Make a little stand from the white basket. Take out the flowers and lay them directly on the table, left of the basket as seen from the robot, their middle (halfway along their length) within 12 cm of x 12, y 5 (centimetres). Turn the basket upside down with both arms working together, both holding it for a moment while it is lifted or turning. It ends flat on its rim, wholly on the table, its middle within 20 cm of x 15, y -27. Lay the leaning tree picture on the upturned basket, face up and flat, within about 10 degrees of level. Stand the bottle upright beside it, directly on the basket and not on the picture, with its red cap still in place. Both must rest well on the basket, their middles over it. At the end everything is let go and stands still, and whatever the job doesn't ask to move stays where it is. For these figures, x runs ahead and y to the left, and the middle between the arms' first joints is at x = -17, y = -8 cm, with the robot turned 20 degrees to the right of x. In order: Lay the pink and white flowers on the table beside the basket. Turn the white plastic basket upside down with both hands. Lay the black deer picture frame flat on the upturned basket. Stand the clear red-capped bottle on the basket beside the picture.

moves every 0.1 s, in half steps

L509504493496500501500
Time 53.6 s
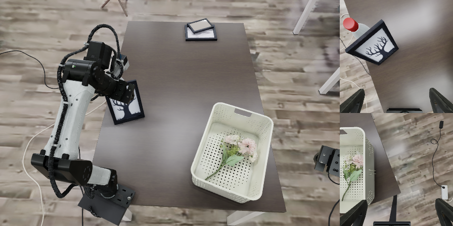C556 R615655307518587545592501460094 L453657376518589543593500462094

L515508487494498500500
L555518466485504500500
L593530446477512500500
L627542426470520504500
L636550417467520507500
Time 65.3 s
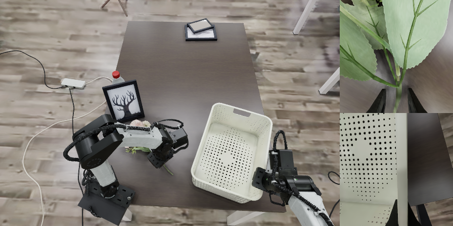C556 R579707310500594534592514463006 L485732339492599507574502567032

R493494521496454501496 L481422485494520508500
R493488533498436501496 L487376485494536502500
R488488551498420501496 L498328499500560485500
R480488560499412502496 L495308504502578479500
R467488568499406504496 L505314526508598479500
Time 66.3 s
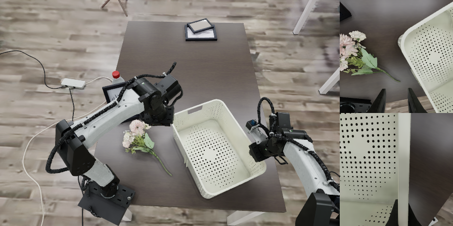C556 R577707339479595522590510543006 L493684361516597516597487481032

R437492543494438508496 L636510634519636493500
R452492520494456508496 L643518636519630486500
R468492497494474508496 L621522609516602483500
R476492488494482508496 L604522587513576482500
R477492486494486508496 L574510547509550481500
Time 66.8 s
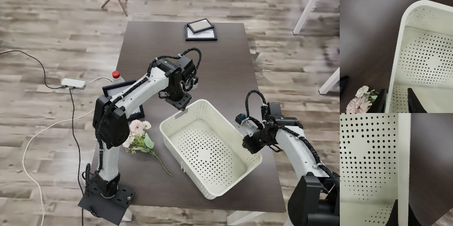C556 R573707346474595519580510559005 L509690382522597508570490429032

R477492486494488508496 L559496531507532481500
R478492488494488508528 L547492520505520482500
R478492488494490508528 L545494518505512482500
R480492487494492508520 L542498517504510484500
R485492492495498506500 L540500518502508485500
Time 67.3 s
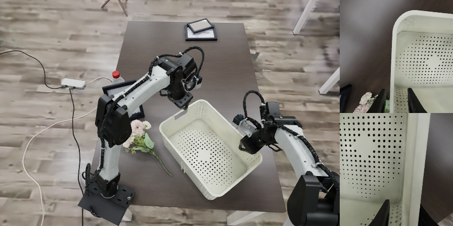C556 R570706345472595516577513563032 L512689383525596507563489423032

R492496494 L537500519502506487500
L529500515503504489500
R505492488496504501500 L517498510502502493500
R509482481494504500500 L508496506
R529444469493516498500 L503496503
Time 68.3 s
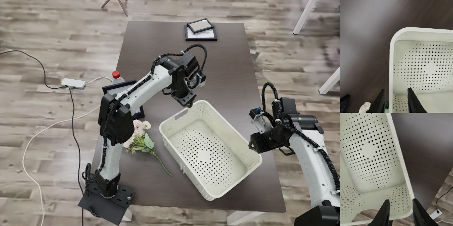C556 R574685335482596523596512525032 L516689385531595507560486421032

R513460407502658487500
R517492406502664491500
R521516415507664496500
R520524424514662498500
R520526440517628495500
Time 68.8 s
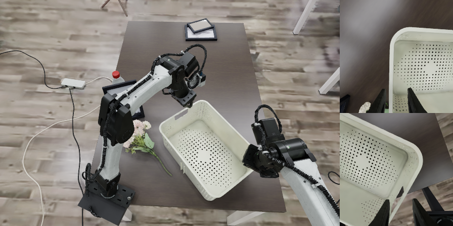C556 R567685316504597524583510445032 L516689385531595507560486421032

R521522458519596493500
R527510480518564491500
R530500496516542491500
R530494504516528489500
R531492506516518489500
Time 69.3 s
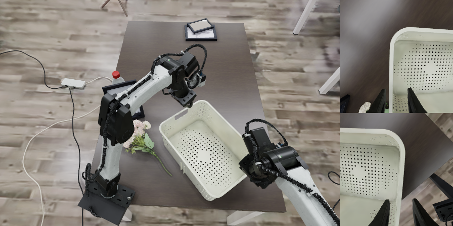C556 R566688312510597522563511423032 L516689385531595507560486421032

R530492504515514487500
R528492504515512487500
R525492507513510488500
R519494509510506491500
R511498509507502494500
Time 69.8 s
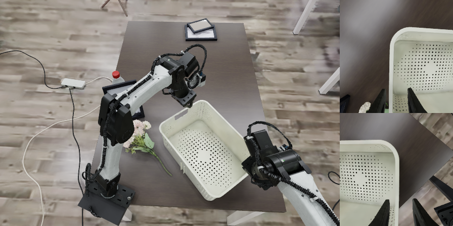C556 R569687312516595526559512420032 L516689385531595507560486421032

R506500507
R503500503
hold
hold
hold
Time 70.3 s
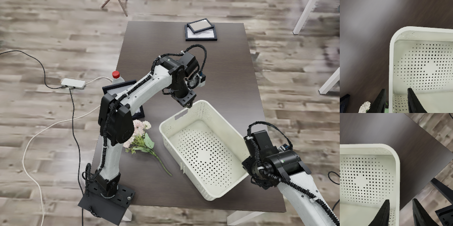C556 R570687312517594528559513420032 L516689385531595507560486421032

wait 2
R496506509502500501500 L505504509502502499500
R496510522505502503500 L511508516504504499500
R499538540507502502500 L528532533505506496500
R503564553509504502500 L542556546507506494500
R513596546501504502500 L550586542507506494500
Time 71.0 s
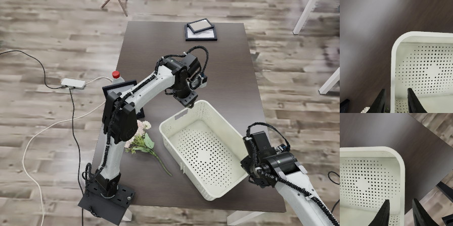C556 R570693316517594531558516420032 L519694388530595506560486421032

R520608540496504499500 L551602533505504494500
R517584529 L538592516503504497500
R509558523496500501500 L527580507500504500500
R501528518 L521550500
R498518515 L518528499
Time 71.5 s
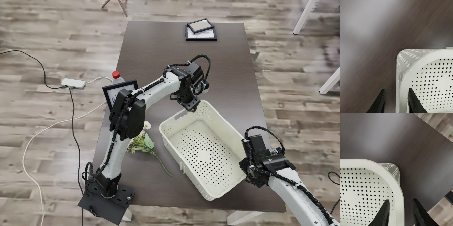C556 R573705319518594529556514419032 L522707391530595506559486421032

R498516509496498501469 L514520498503502497468
R499516504496498501469 L510518497501502498468
R499516502494500502487 L507520496502502499488
R501516498492500500495 L504520499502500499495
R501516498492500500495 L504518499502500499495
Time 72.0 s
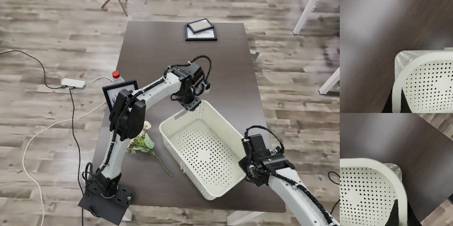C556 R573706320518594530557515419006 L523707391531595506558486420006

R501514498494500500495 L506516498500500500495
R502508491492500500495 L500510494
R502504487490500501495 L497504490497500503494
R507472496492496494495 L501472498501498496494
R512438507497494488495 L506436507505494490494
R527394542512484476495 L509392531519488474494
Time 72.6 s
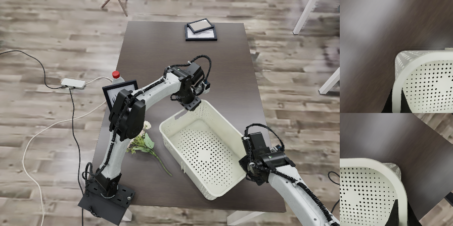C556 R574703320520594527558511419006 L524707391532595506559486420006

R539358578529478465495 L509346554534480459494
R546338616547468453495 L504312572549474444494
R545326643560464447495 L497296582561468439494
R547328655567464445500 L489300586566464433500
R542324667576466447500 L489306599571458428500
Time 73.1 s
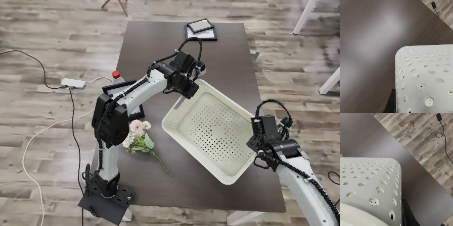C556 R583682338535578552575510434004 L523684400551579533566488425003

R540326674585464447500 L486312596577458426500
R534316677593462448500 L484304596587458425497
R530320677604460449498 L477304592595456425497
R522328671611460453498 L470306584602456427497
R516350658613460457498 L465326573603460433497
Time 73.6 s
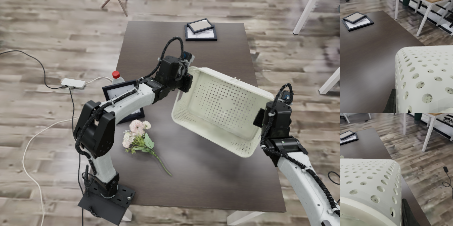C556 R591669365538543582590503457004 L520674412559544568578489439003

R516360649616462461498 L462332563608462434497
R512376630617468464498 L466344556611470439497
R514390608619476466498 L475360551614478440497
R513428582610486470498 L484404546605486447497
R512460557600490473498 L488444537598494451497
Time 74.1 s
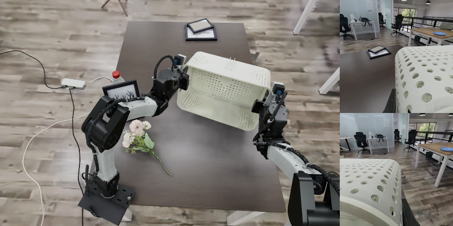C556 R594672388527502596596501473004 L516674424550505586586497450003

R507484531583494478498 L490474522582498458497
R505492511570498482498 L492488509569500464497
R501484496551498488498 L490480495550502471497
R497482490535498492498 L489482491534502480497
R498500494518498499498 L490500493517502487497
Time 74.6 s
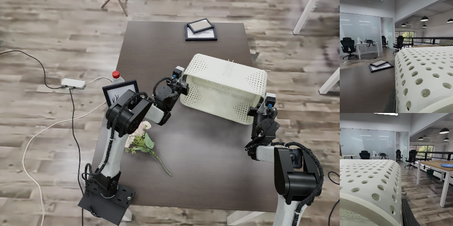C556 R595683393525479594597499474004 L517683428549479585587501450004

R499514496511498501498 L491514496508502491497
R499516498505498503530 L491516498502502493529
R500516500503498503530 L491516498499502496529
R500514500501498504521 L492514500499502496520
R499500498506498505500 L491496498
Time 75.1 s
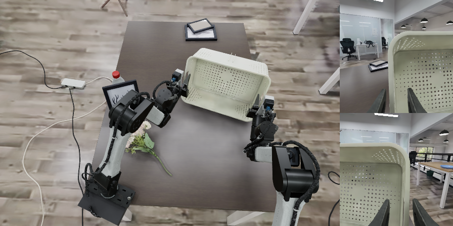C556 R595686393525478594597498474032 L517686427549479585587499450031

R499492498506498505500 L492492500505502494500
R499494498506498505500 L492492500505502496500
R499520496488500508500 L493520498488502508500
R498548494468500511500 L494548495470502517500
R492564471437500518500 L488564472442504536500
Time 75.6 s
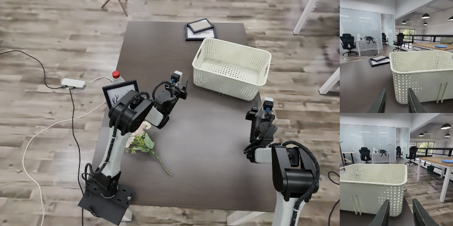C556 R595693392525489596597499474032 L515693427549489587587499451031

R485552448415500524500 L477554450423504545500
R479500435412500525500 L472504439418504549500
R477468436412500527500 L472482439418504547500
R482456459431500522500 L486472458434504538500
R485448484451500516500 L498460478450504527500
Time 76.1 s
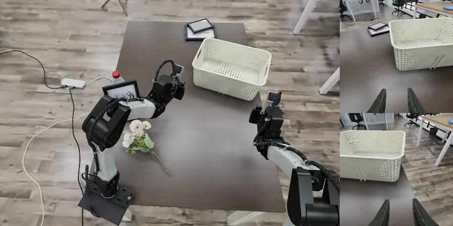C556 R595691384525535590596501473032 L511691421546534582587499451031

R483468486468498511500 L498472480466504518500
R483478484479496508500 L498478478478504510500
R483476484491496505500 L495480476489504505500
R484458494 L499464484
R484444501507494502500 L504450491
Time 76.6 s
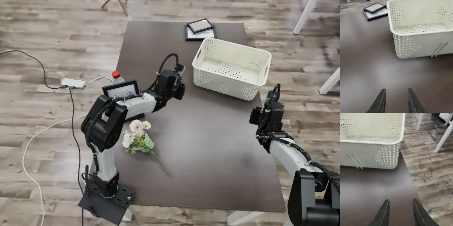C556 R595695382525550583596499472032 L510695419543549576587500451031

R485438504511494501500 L504446493505504494500
R485438506511496501500 L505444496507502494500
R488448508511496501500 L506452498507502494500
R489472505507496502500 L506472500
R492498500 L504496499
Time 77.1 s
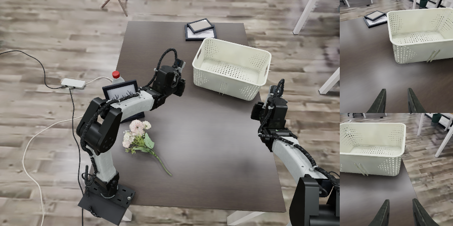C556 R594686383524545586596501473032 L510687419545546577587498450031

R496512499 L502510499
R498514499 L500510500
R500512500 L501508502
R500512500 L501508502
R500512500 L501508502
R502512499 L501508502
R502512499 L501508502
R500510500 L502508501
R502512499 L502508501
R501516502499506511500 L503512503492494494500
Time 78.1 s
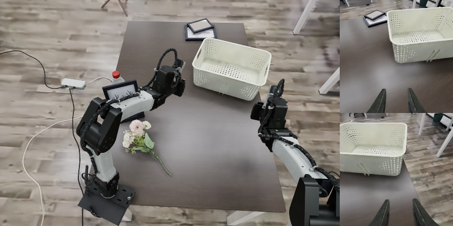C556 R593686383523546586596502473032 L510687419545546577587498450031

R501520504498512521500 L502516506483486486500
R499528519501526546512 L515524516467472466511
R500536535501538568512 L524534526452460449511
R500538556504550586521 L535544534441450438521
R499538563505556596515 L541550534432444430516
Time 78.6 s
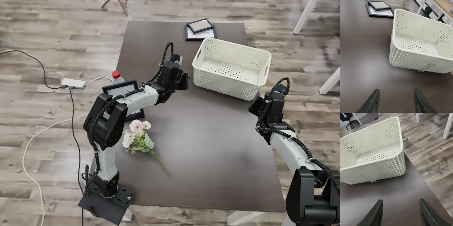C556 R593689389523551583584534457053 L515688424544549575589465470054

R497538563507558602523 L547552532427442427522
R495542562505560605516 L548552530426440423515
R497544561504560607522 L548554530424438424521
R499546561502560608515 L548558528422440425514
R501550560501558606514 L551558527424442424513
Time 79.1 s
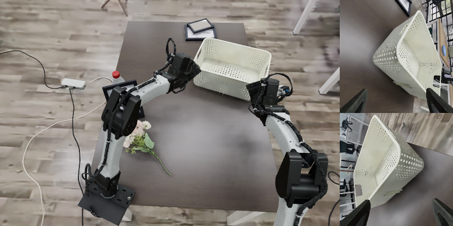C556 R591692404516557581529575441087 L525691435544556570561424522087

R503552560501558604507 L551558525425444426506
R514560554497548584500 L543566527436456444500
R523568550494540566500 L538574531448466457500
R529582542491526542500 L525590530460478478500
R531590535488516524500 L517602529471488492500
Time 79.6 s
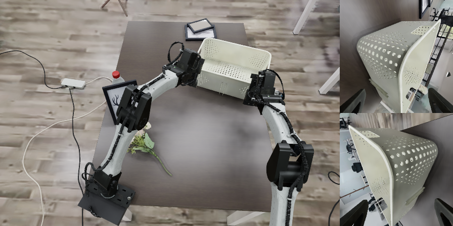C556 R591699416509560579480579442092 L534698443549559564525420555091

R528582525487510514500 L510592520480494502500
R526566519490506507500 L503578516485496504500
R523542508493504504500 L496552509489498505500
R521528500494502502500 L493534506493498504500
R520520498 L490528503495498506500
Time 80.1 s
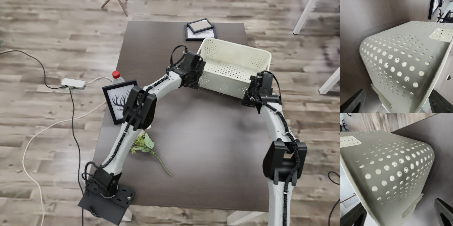C556 R592707419508563578476577441092 L537706445549562562523423559091

R520520498 L488532501493498506500
R520520498496504499500 L488532501493498506500
R520520498496504499500 L488532501493498506500
R518522499496504499500 L490530501495498506500
R512520499 L492524500495500506500
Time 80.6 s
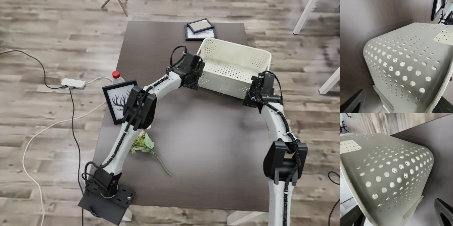C556 R594708419509563577475576440092 L536708445547564561524424561091

R506514498 L494516500
R499506498 L496508501
R498498501
R496494501 L501494502
R498494501 L502494501
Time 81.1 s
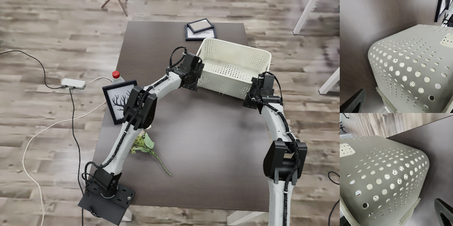C556 R594710419509565576474575439092 L535710445546565560524426562091

R498494501
R498494501
R498494501
R498496501
R498496501
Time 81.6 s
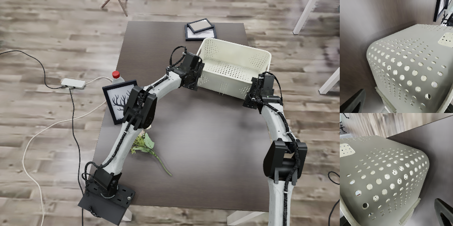C556 R594710419509565576474575439092 L535709445547565560525425562091

R498496501
R500494500 L499502498
R500494500 L499502498501500498500
R500496494 L495504491
R499498488 L492506486500498500500
R497496476502502499489 L487502477500498500489
R494486464499502498488 L482490466500496500489
R491486453499504498476 L477490450501496502477
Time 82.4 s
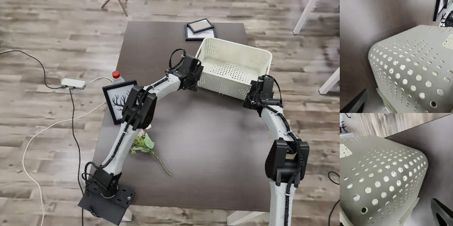C556 R593710417509563577475576440078 L535711444548563561524424560077

R489488453499508496483 L474492445501492502483
R489494449502510493475 L469498444503490503475
R488500449505512490483 L469502444507486502484
R487504448509512489478 L469508442511484501479
R488508449513514488486 L469512444514484498486
